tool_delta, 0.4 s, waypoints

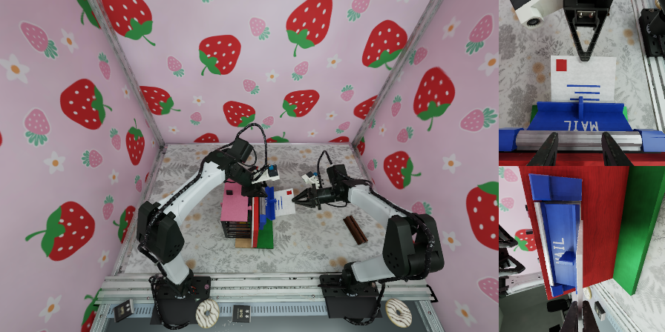R 182 701 388, -92 39 3, 39 92 -2, 3. L 58 640 397, 68 73 -1, -2 0 -100, 39. Camera 878, 0 78 62, 100 0 0

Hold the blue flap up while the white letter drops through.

R498483484505498499497 L500500500500500500501
